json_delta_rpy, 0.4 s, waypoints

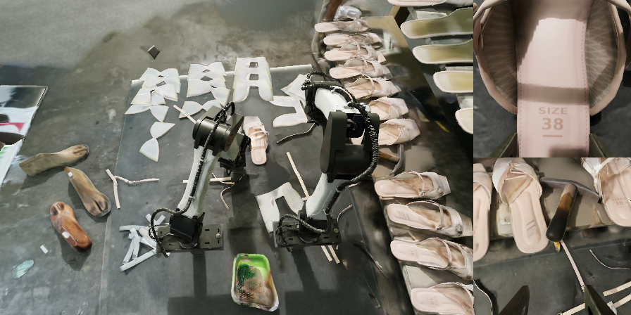R 289 -337 318, -10 -73 -67, -99 12 1, 49. L 367 40 26, 45 -1 -89, 0 -100 1, 61. Camera -176 44 1056, 47 -2 -88, -4 -100 0

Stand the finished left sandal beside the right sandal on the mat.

{"right": {"grip": 0.53}, "left": {"position": {"x": 7.6, "y": 4.0, "z": -8.4}, "rotation": {"roll": 1.0, "pitch": -1.7, "yaw": 1.1}, "grip": 0.22}}
